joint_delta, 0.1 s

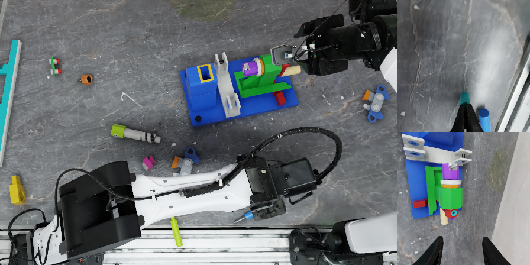R joints 6 92 82 -50 -17 -96, 390 -215 202, 43 34 -83, 84 19 51, 48. L joints -76 123 92 -45 -1 0, 115 -152 41, 6 -25 -97, -97 -25 0, 4. Camera 3 6 815, 32 -1 -95, -1 -100 1

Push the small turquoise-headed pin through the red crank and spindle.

R500500500500500500499 L500498506492500501496
